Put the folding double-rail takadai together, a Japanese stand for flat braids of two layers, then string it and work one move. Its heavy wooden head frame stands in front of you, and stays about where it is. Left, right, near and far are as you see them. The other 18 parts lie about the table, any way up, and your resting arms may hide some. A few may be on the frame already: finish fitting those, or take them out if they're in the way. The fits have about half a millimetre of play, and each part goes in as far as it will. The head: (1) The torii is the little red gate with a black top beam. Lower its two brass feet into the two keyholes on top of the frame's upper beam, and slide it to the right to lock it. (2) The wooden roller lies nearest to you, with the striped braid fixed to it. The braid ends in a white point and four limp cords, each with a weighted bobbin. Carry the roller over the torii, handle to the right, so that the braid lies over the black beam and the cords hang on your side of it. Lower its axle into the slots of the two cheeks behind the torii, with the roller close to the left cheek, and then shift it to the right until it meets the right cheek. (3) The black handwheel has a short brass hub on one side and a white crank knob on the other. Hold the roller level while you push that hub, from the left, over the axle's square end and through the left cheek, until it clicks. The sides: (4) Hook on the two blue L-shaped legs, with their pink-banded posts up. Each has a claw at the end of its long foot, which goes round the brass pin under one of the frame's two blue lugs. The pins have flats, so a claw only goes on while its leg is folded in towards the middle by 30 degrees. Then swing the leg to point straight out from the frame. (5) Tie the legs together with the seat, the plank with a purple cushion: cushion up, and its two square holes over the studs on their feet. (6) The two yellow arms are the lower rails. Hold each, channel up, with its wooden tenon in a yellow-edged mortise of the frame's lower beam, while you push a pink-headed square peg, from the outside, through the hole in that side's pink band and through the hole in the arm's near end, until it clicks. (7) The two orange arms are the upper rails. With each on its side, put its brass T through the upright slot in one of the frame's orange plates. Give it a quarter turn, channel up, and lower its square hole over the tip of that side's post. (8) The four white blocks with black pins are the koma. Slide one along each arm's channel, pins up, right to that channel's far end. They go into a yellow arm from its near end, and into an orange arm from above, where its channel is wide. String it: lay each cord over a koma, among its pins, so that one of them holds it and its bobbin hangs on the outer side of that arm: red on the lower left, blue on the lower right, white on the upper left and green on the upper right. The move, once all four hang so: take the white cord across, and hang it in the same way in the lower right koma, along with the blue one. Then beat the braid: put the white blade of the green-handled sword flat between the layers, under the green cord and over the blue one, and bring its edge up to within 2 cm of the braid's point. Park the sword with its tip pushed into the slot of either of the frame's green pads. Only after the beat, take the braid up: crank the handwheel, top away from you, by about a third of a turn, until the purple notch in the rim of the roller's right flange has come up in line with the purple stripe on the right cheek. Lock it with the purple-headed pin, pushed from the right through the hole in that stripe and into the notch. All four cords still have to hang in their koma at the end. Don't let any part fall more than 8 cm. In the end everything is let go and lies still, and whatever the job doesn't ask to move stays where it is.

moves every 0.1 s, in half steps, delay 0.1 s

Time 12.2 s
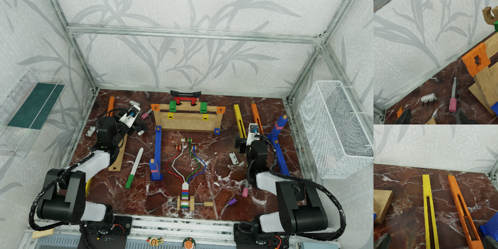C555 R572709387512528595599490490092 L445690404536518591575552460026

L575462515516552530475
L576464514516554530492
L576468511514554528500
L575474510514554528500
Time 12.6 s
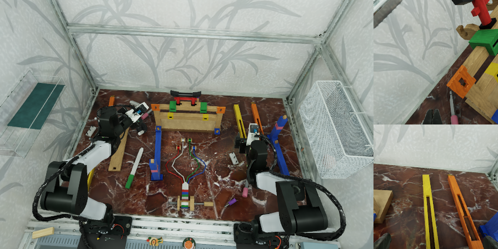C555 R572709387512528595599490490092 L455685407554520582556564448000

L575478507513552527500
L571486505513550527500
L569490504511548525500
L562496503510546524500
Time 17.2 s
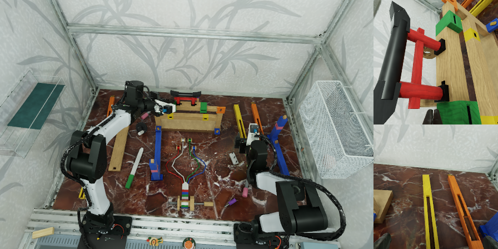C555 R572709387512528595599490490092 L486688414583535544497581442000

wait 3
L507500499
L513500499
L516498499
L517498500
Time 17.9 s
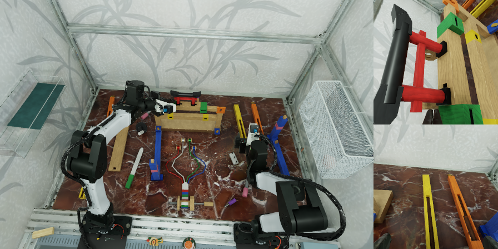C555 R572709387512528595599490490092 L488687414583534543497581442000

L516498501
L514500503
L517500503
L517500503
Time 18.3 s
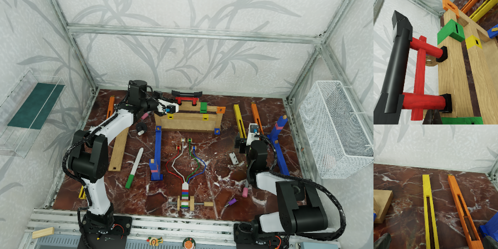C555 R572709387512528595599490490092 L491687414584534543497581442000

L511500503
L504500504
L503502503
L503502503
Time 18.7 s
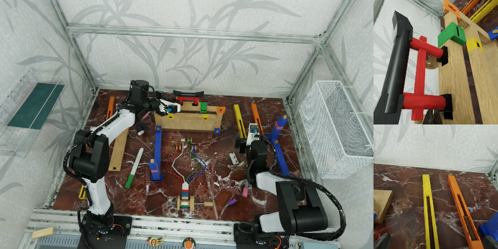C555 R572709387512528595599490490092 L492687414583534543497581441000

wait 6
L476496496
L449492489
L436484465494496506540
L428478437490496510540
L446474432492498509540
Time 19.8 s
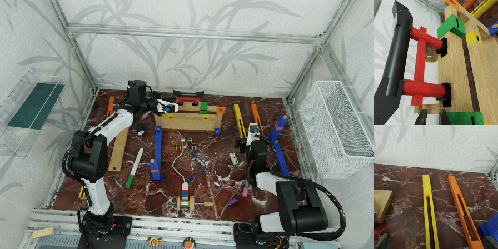C555 R572709387512528595599490490092 L486685413582536546498581441039

L477488415485498516533
L497510410476494521527
L505524398468490527511
L508526387466488528500
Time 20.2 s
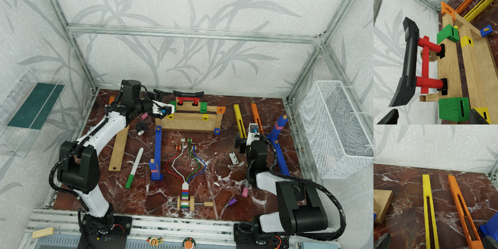C555 R572709387512528595599490490092 L486681403578543545493578437071

L501528388466484528500
L492536391463480528500
L483538421469482523500
L480544421469482523500
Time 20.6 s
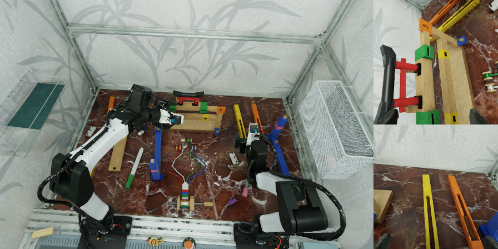C555 R572709387512528595599490490092 L492681388571556543488569429071

L481546417469482526500
L484548402468482527500
L485534415473486521500
L478536419475484523500
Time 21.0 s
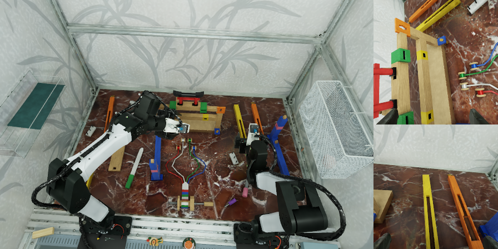C555 R572709387512528595599490490092 L495685376563567539485560422072

L476542417473482524500
L478546405470480527500
L476538419475484523500
L470540422475482526500
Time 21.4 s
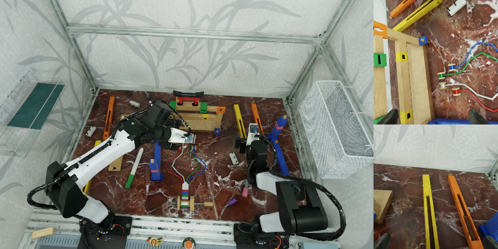C555 R572709387512528595599490490092 L497689365555576535483551415072

L469540421476480527500
L473542408473480530500
L473532425479484524500
L467532431480482526500
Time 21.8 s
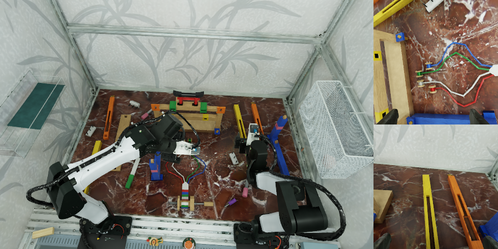C555 R572709387512528595599490490092 L498694352544585530483540410072

L467534431479480527500
L471538418478480531500
L473532436480484526500
L467540439479482530500
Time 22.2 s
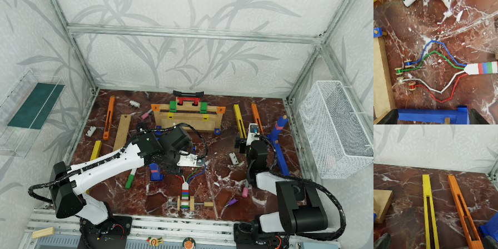C555 R572709387512528595599490490092 L499698341535590525484532407072

L463544435479480533500
L466548424476480535500
L466556415475480537500
L460560421475478540500
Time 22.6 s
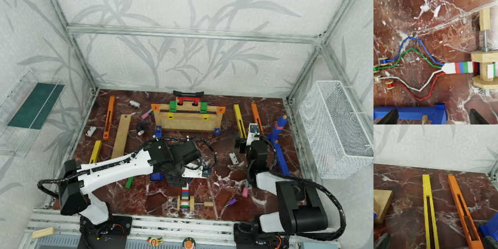C555 R572709387512528595599490490092 L500704331523596518486521403072

L456556431476478538500
L456554442479480535500
L456550451482482533500
L457544458482484530500
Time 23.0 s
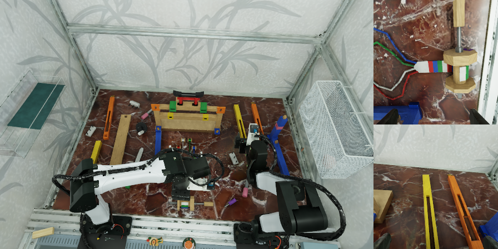C555 R572709387512528595599490490092 L499712322510599511492512401072

L457538463483488528500
L456534470485488527500
L456530473486490526500
L457526475486492523500
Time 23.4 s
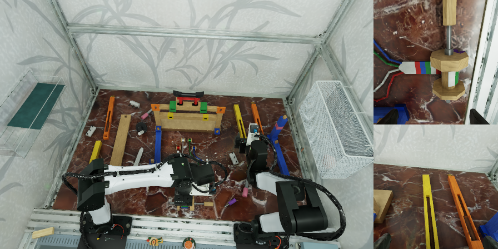C555 R572709387512528595599490490092 L499717319503600507496508400072

L456524476487494521500
L456520479489496520500
L455520480489496523500
L453526479489496523500
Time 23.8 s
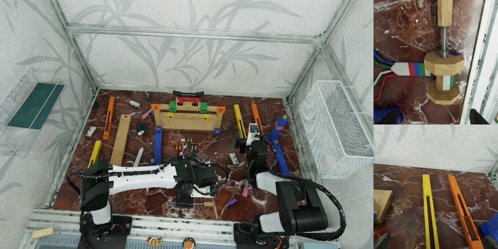C555 R572709387512528595599490490092 L500719317502600505498505400072

L452524480489498523500
L453520482490498521500
L452518483490498521500
L453518485490498521500
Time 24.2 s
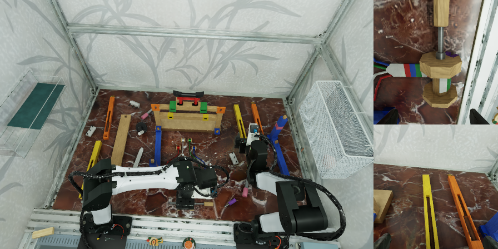C555 R572709387512528595599490490092 L500720316500600504499504400072

L452516486492498520500
L452512486492500520500
L452512486490500518500
L453512487490500518500
L453512487492500520500
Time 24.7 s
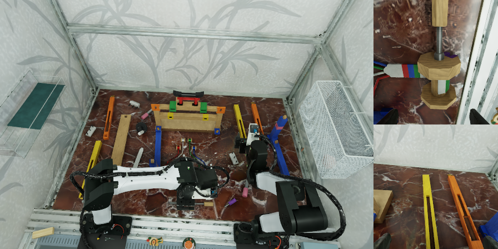C555 R572709387512528595599490490092 L500721316500600503499503400072

L452510489493500518500
L452512489493500518500
L452510489493500518500
L452510489493500518500
L452510489493500518500
L452510489493500518500
L452510489493500518500
L456508490493500518500
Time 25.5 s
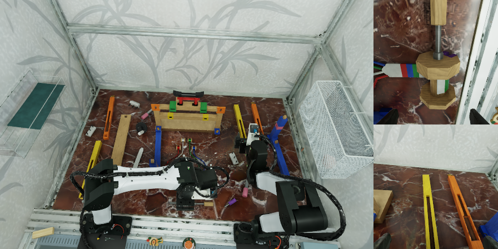C555 R572709387512528595599490490092 L498722315498600503499503400072

L465504493494500514500
L477500494496500507500
L483500497497500506500
L487498499
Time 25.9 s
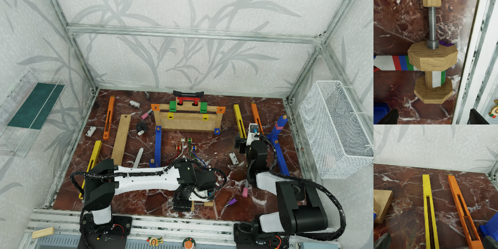C555 R572709387512528595599490490092 L495723314493600501499501400072

L490498499
L490496499
L490496499
L492498500
L492496500
L490496499
L490496499
L489510500
L487520501
L484532501
L487536504
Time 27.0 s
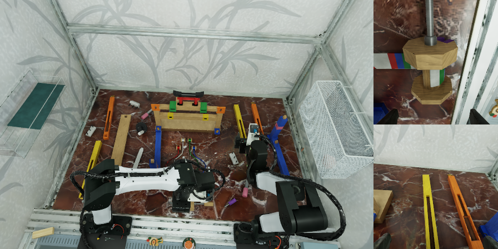C555 R572709387512528595599490490092 L493725314491600500499500400072

L494536506
L497534508
L501524507
L501524507
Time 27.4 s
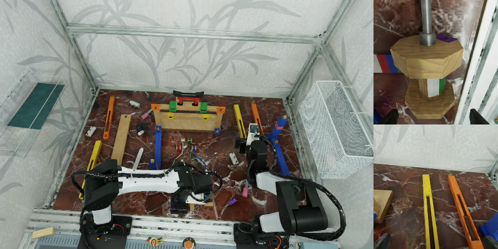C555 R572709387512528595599490490092 L492730314491600500500500400072

L499524507
L497526506
L496522504
L497520506
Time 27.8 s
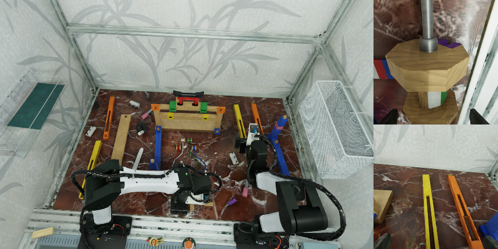C555 R572709387512528595599490490092 L492733314492600500500500400072

L497520506
L494524506
L494524506
L496518504
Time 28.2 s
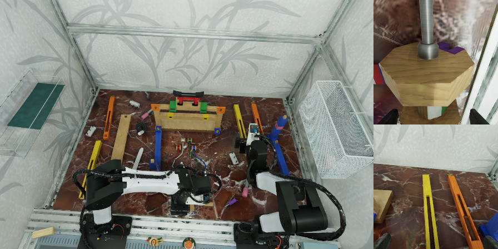C555 R572709387512528595599490490092 L492735314492600500500500400072

L497512506
L496508504
L494506503
L493506504
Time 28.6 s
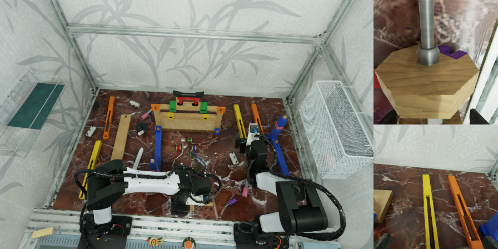C555 R572709387512528595599490490092 L493736314493600500500500400072

L493506504
L493506504
L493506504
L493506504
L494504503
L496504501
hold
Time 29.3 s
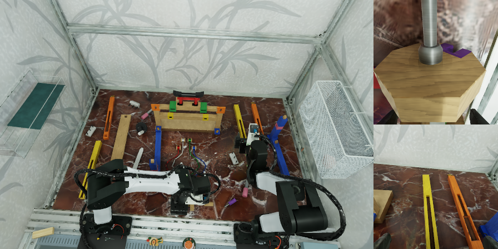C555 R572709387512528595599490490092 L492737315492600500499500400072

hold
hold
hold
R487488493493492513500 L500500500500500500460
R474476486487486527500 L500500500499500501460
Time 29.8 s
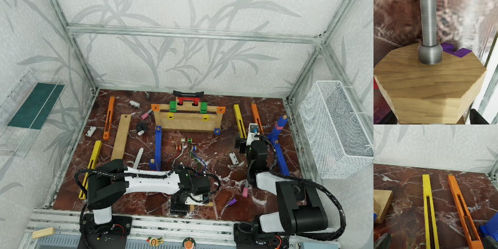C555 R572710386512530595599491491092 L492737315492600500499500400056

R463462480485480538500 L499470499499500501460
R457456478482478544500 L499440499500500500460
R467484479480482534500 L501440499500500500460
R467504476475482531500 L504422516508500494490
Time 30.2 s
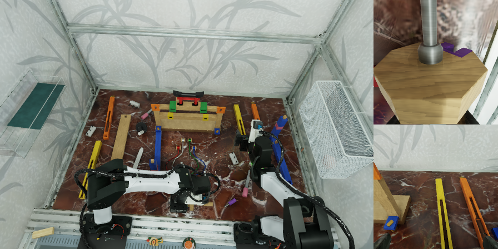C555 R567700385498532595600507500092 L491734315490599500499499400057

R469508475475482531500 L502408533517502491490
R467494476476482533500 L500396542523504489490
R467476479482482533500 L499392558530506487490
R465472479483482534500 L495398565534508486490
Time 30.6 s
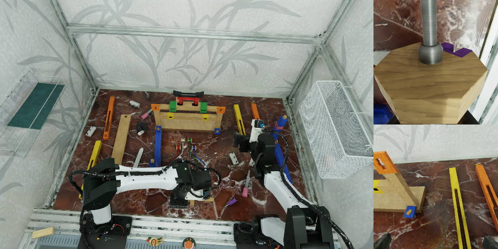C555 R563700382485541590598521506092 L492724319493600506498506400057

R465478476482482533500 L492402571535510487490
R472486477485486527500 L495422557530508490490
R472484477486486526500 L499420561531508489490
R472480477485486527500 L502416566532508487490
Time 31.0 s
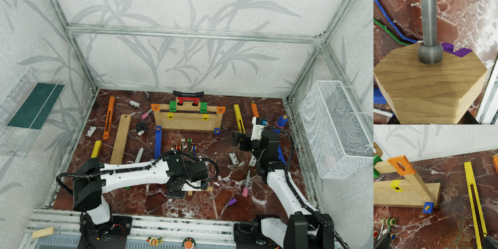C555 R560698380474545585593534511092 L490716327495598518495517402057

R469470478485484530500 L502406578537508483490
R476472482490486524500 L505414564532506484490
R473474479489486526460 L505412566534508483490
R472476477486484528460 L506412571537508483490
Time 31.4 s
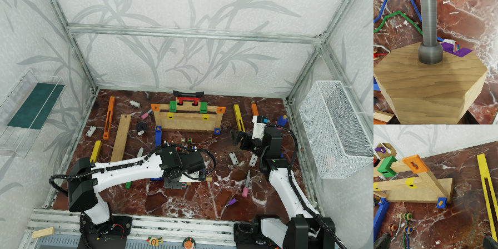C555 R557695378464546581588545514074 L489709335499596528492528404057

R467470476486482531463 L506404585541508481490
R474472480490486524484 L512412571537506480490
R472474477489486526491 L517408573540506477490
R470474476486484528500 L520406579542508477490
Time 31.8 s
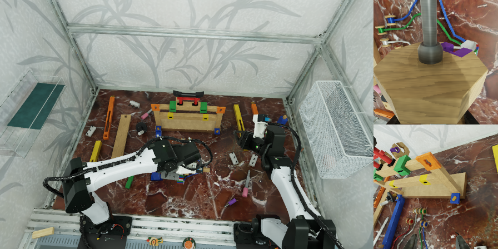C555 R553692376454545576581556516037 L487703344501592538489538408057

R467466476486482531500 L520398593545508474490
R474472480489486526500 L520406576541506476490
R472474477486484526500 L523402579542506474490
R469476475483482528500 L524398583547506473490
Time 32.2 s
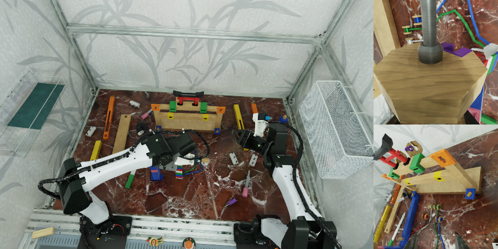C555 R550688374444542571573566518037 L487698353505587548487549414057

R469472475483482531500 L524396592548506472490
R463470472482478535500 L523390602552506470490
R460470469478476540500 L522390603552508470490
R466474475480480531500 L522404581545506474490
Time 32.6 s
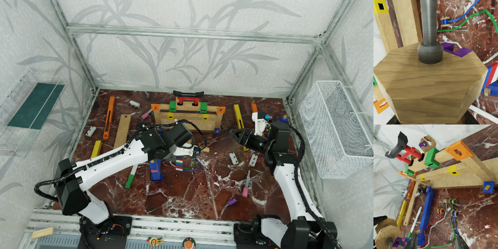C555 R546684371433538564561577518037 L487691366512579560487561422057

R465470473480480534500 L520412568541504476490
R465466470479478535500 L521416561538504476490
R462464468478476540500 L519418555535502476490
R460460469479476541500 L516420549532502476490
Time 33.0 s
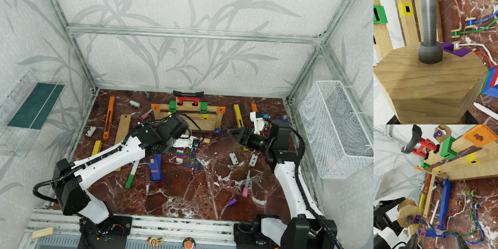C555 R542680369423532555547587516037 L488688374516573567486568429057

R460460469479476541500 L517424537528502477490
R462458470482476538500 L518428527525500477490
R460464475483476537500 L518430521523500477490
R457470478485478533500 L517434517523498477490
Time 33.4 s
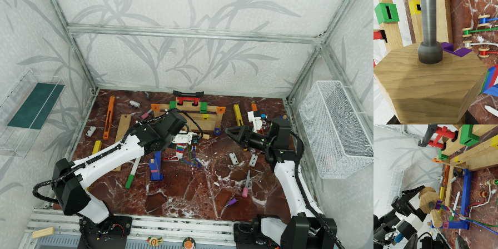C555 R537674366414521547529595511037 L488687376517570569485571431057

R462480479487480527500 L516434515520498477490
R466490486490486518500 L516436515520498477490
R470496493494490511500 L516434515520498477490
R472502497496492507500 L516434515520498477490
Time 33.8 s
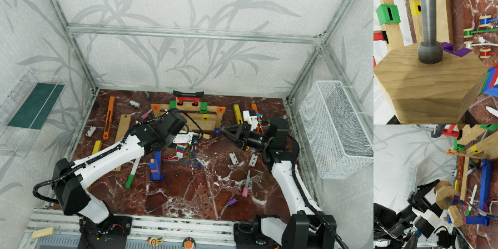C555 R532671365409514540519598509037 L488687377518570569485572432057

R476506499496494504500 L514434514520498477490
R479510502 L514434514520498477490
R482512501 L513438513518498479490
R486512503 L513444513517498480490
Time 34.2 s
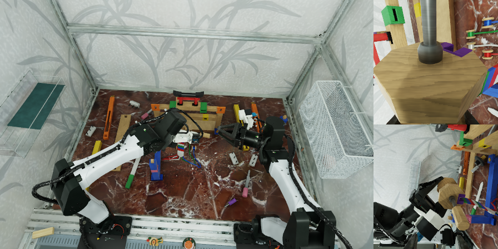C555 R529670365408512537516598509037 L489685377519568570486573433057

R490514504 L511448511515498482490
R494514503 L511448511515498482490
R496514501 L511450511514498483490
R497514500 L510450513514498483490
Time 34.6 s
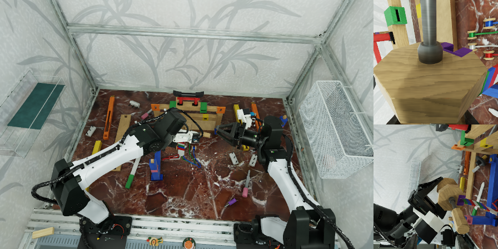C555 R528670365408512538516598509037 L489685377519568571486573433057

R496512499 L511450511514498483490
R496514499 L511450511515498482490
R496512499 L511450511515498482490
R497510500 L511450511514498483490
R497508500 L511448511514498483490
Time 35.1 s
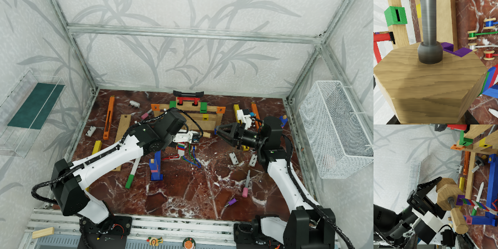C555 R528671365408512538516598508037 L489685377519568571486573433057

R497508500 L511448511514498483490
R497508500 L511448511514498483490
R497508500 L511448511514498483490
R497508500 L511448511514498483490
R497508500 L510450510514498483490
R497508500 L509456508513498484490
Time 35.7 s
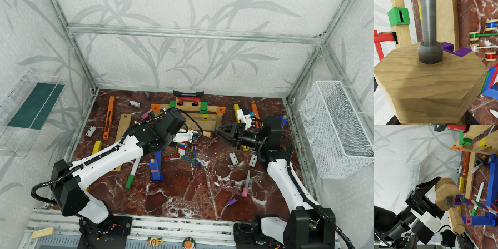C555 R528671365408512538516598508037 L489683377521566572488575435057

R499508499 L507468507508498489490
R499506499 L504480507506498494490
L504488507504498496490
L503488506504498496490
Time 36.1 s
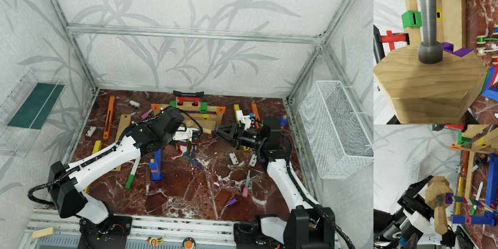C555 R528672365408513538517598507037 L490680378523563574490577437057

L503488506504498496490
L503488506
L503488506
L503488506
L503490506
L503488506
L503488506
L503490506
L503490506
L503490506
L503488506
L503490506
L501490504
L501490504
L501490504
L501490504
L501492504
R483504500499502501500 L501492504
R472510500 L501492504
R470510502 L501492504
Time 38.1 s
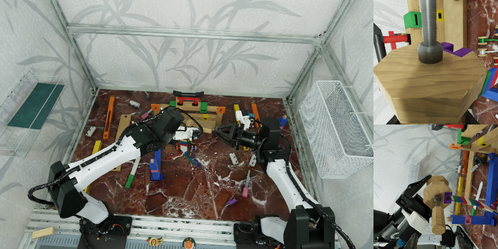C555 R525673365408513537517598507037 L490680378524563574491577437057

R477504509499506501500 L501492504
R482500516499506501500 L501492504
R482502516 L500492503
R487504513 L501494501
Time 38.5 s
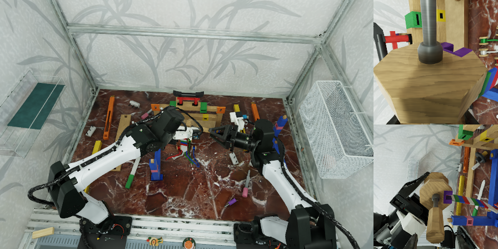C555 R521674365408513537516598506037 L490680378523562575492578438057

R490500513 L501494501
R487498513 L501494501
R484498513 L501494501
R486498514 L501494501
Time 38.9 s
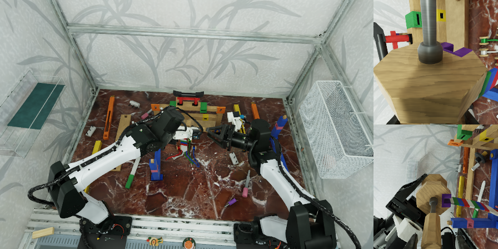C555 R519675366408514537517598505037 L490680378523562575492578438057

R493494513 L501496501
R499490510 L501496501
R500490508
R499490507
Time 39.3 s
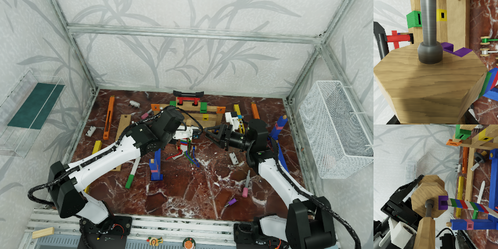C555 R518676367408514538517598505037 L490679379523562575492578438057

R500490506
R500490506
R500490506
R500490506
R500492506
R500492506
R500492506
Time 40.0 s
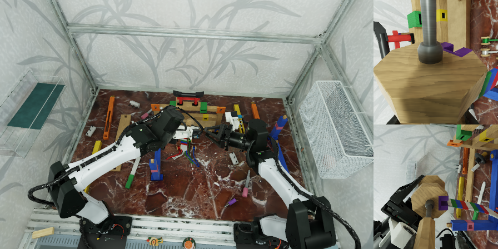C555 R518676367408513538516598505037 L490679379523562575492578438057

R500492506
R500492506
R500492506
R500494506
R500494506
R500494503
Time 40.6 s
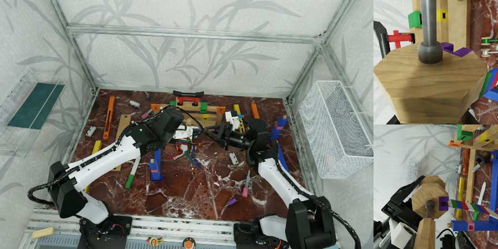C555 R518675367408513538516599505037 L490679379523561575493578438057

R500496503
R500496503
R500496503
R500496503
R500496503
R500496503
R501496501
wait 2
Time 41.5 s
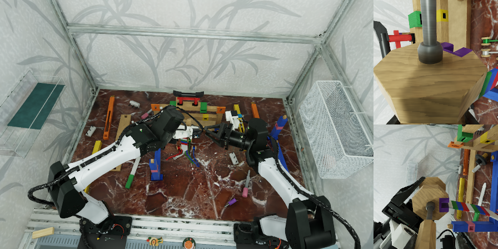C555 R518675367409513539516599505037 L490679379523561575493578438057

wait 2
R500490503
R500484506503498497500
R500486506
hold
R501512499
